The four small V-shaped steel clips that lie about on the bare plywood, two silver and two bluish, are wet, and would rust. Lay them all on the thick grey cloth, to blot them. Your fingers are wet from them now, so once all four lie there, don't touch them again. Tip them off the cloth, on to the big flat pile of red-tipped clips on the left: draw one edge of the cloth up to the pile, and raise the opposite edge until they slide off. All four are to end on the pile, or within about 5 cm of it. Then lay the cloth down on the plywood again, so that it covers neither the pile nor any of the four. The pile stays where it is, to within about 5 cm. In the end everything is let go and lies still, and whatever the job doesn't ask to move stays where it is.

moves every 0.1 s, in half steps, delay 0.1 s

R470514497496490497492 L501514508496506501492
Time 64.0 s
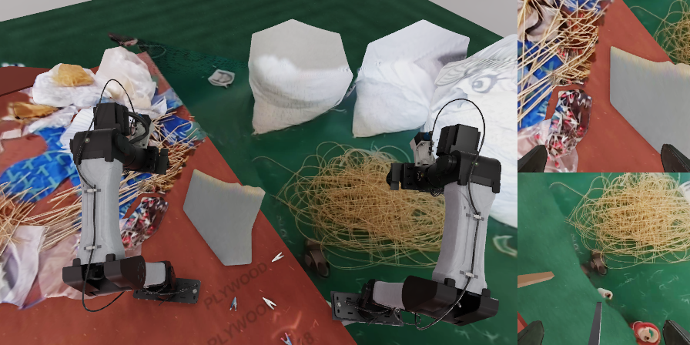C557 R603660348503588547600500492092 L427660360505588547600499492092

R440530494493478495492 L502530514493510503492
R400548489489464492483 L501556529487520508482
R379550486490456488487 L502570539484528510485
R367554482490452486481 L505582545480536513476
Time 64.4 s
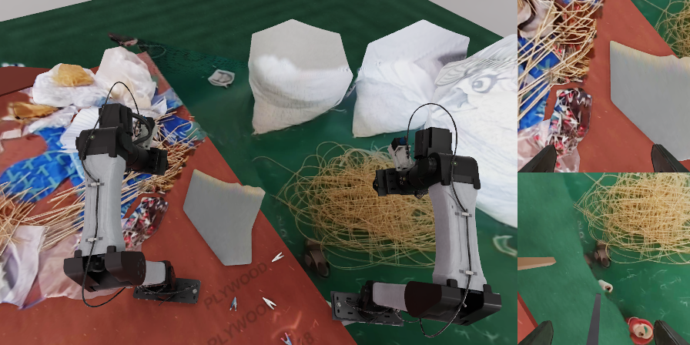C557 R588669347497592538599498513073 L427668363506592540599499486071

R367558482490454486486 L506588548480542513482
R367560484488454486480 L508590550479544515474
R367562486488456486486 L506590548479546515482
R366572490486454486481 L506592548477550516471
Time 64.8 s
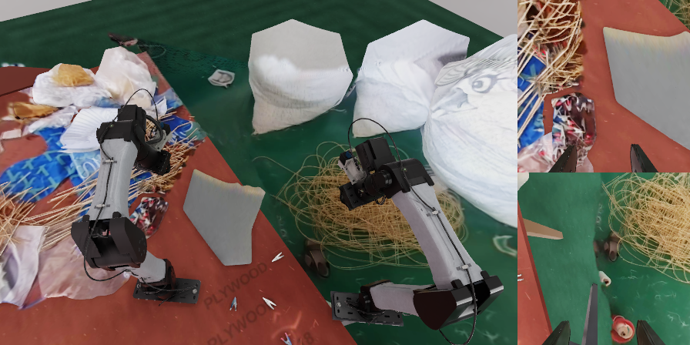C557 R563679344492595530589494545046 L427684371508597525594501467037

R364576489485454483487 L505592545475552518479
R364576487483452483479 L505594545477552518474
R362574489482448485484 L504588549481550517484
R361570495484438487475 L502582549490540512500
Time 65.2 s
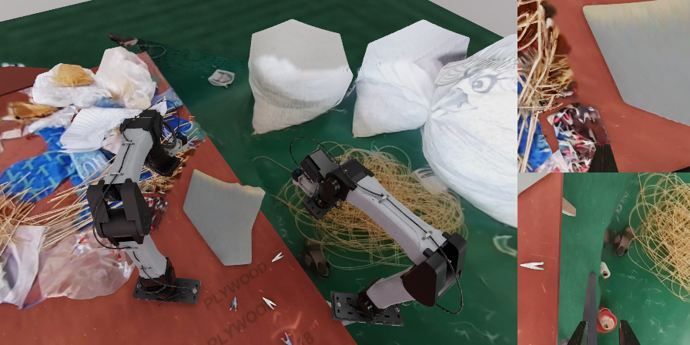C557 R540695340496599513572494569019 L428702376505600504584498445000

R356566498486428489482 L502580551496530510500
R361576497489438494500 L503576545501522506500
R363588495490450498500 L505580529497520506500
R382590490489462502500 L506576515491516505500
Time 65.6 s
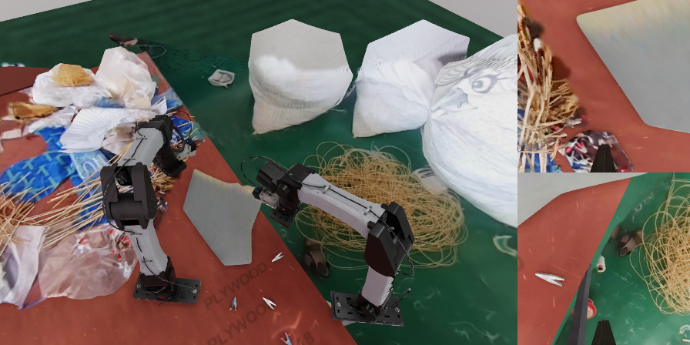C557 R519711339502600504546495588000 L428716383502600502577500436000

R398588493491466503500 L504568511491514505500
R424566493493472503500 L505550509495512503500
R438548496495476505500 L505538507497510504500
R456520499497484508500 L505522505498508502500
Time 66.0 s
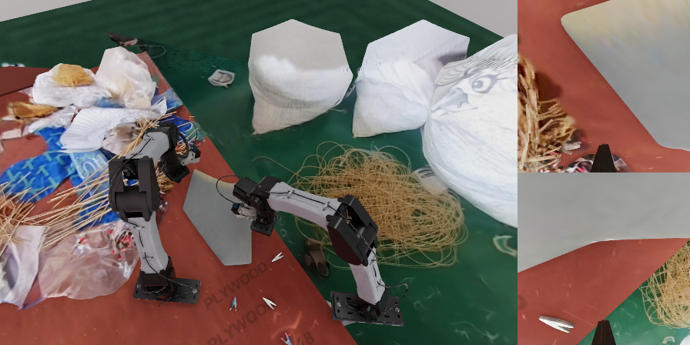C557 R508726338506600500534498594000 L428724384500600498574499432000

R465502500499490508500 L505514505500508502500
R471492501499492508500 L505508505500506502500
R473492502499494508500 L505506505
R476494498499494508500 L507506505
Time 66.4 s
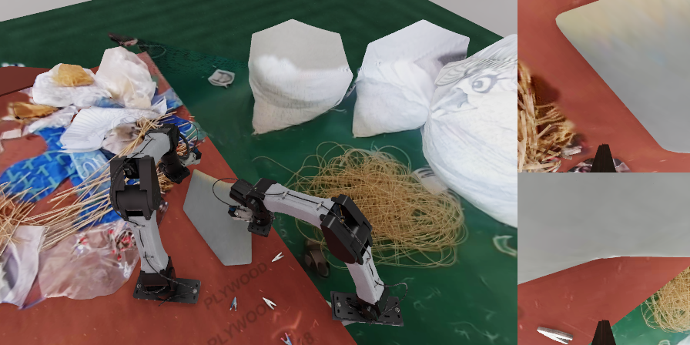C557 R506726338504600500532499595000 L428725384500600498573499431000

R478498496499494506500 L507506505
R482498497499496506500 L505506505
R486498500 L501502504
R492498501
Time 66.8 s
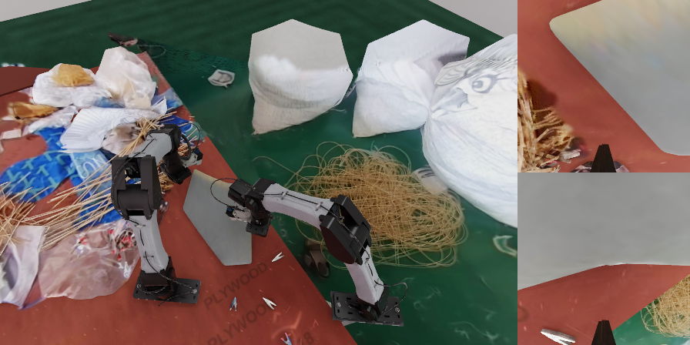C557 R504726338502600499530500595000 L428726385499600497572499430000

R496500501
hold
hold
hold
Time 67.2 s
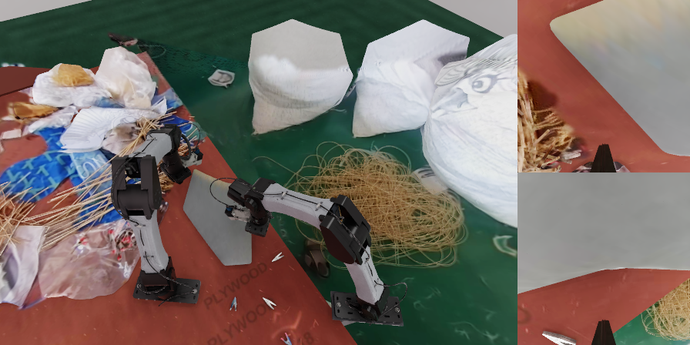C557 R503726338501600499530500596000 L428726385499600497571499430000

hold
R502518500 L502516502
R502534500 L502534502
R507544495 L501544494
R518552487495500491500 L501546484494500499500
R520550487493500491500 L500538486
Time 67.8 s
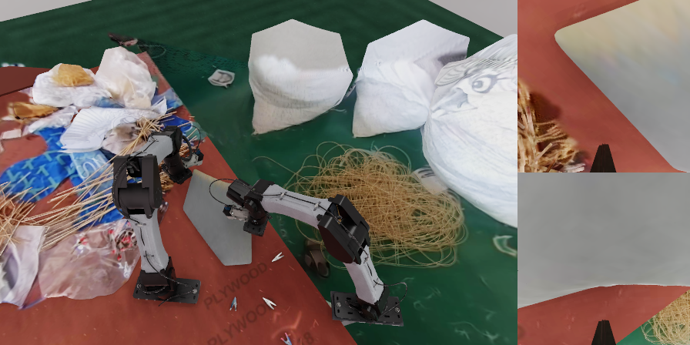C557 R501730339498600501530499596000 L428731386499600500571500430000

R518544487495500493500 L500532488
R518530489497500493500 L500522488
R518520489495500493500 L500514488
R516514489497500493500 L500508490
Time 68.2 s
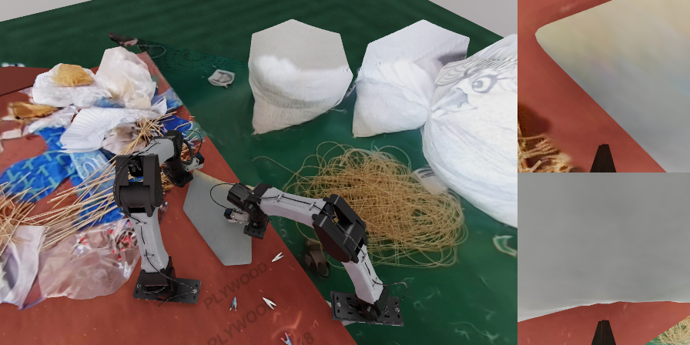C557 R502733339499600501530500596000 L428735386499600500571500430000

R516514490497500493500 L499508492
R516514490497500495500 L499508492
R516514490497500495500 L499506492
R513510492 L499506492
R509504497 L499504494
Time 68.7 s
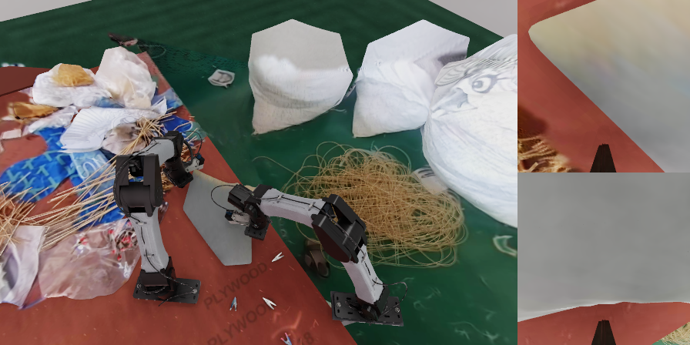C557 R503735338501600499529500596000 L428735385499600499571500430000

R504502499 L499502496
hold
hold
hold
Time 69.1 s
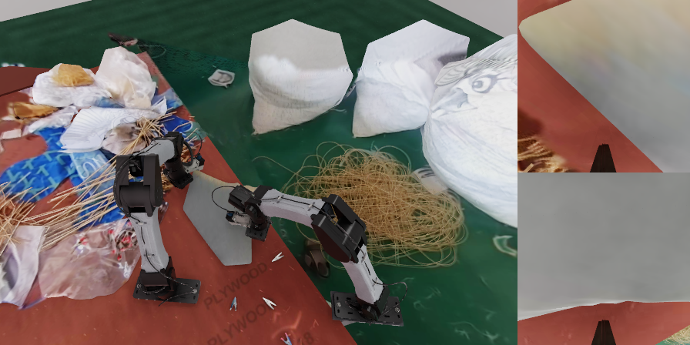C557 R504735338502600499529501596000 L428735385499600498571499430000

hold
R500502502 L500504500
R500506502 L500508500
R500510502 L500512500
R502512500 L500512500
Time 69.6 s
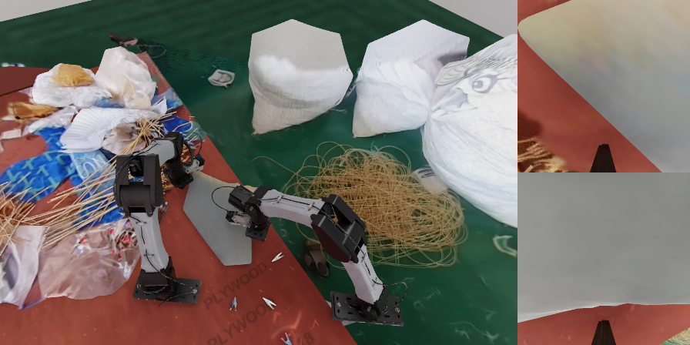C557 R503736338501600499529500596000 L428736385499600498571499430000

R502510500 L500508500
R502508498 L500504500
R502506500
R502506500
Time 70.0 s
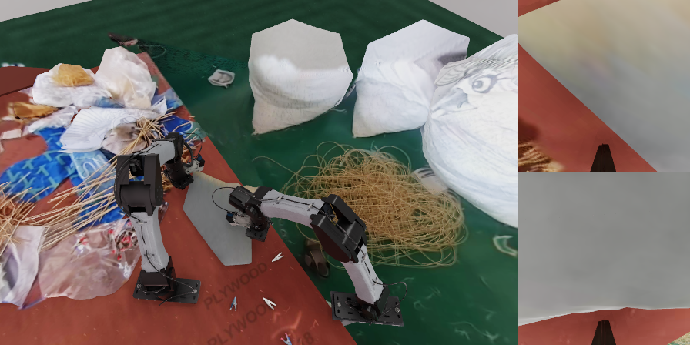C557 R503736338501600500529500596000 L428737385499600498571499430000

R502506500 L500504500
R502506500
R502504500
L500504500
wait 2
R498500502 L501500506
R493498503 L504498513
R485498495 L512498522
R474498486 L523498532
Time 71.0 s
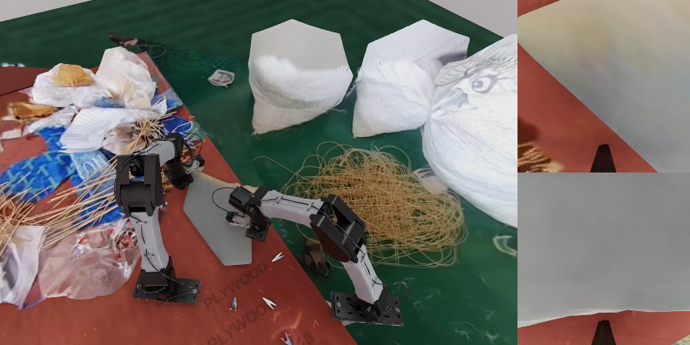C557 R504737338501600499529500596000 L428737385499600497571499430000

R462498473501506504500 L535498546504502499500
R451498463505510509500 L546496552508504499500
R444496456508520515500 L556496556511510498500
R443496452509528522500 L563496559515512494500
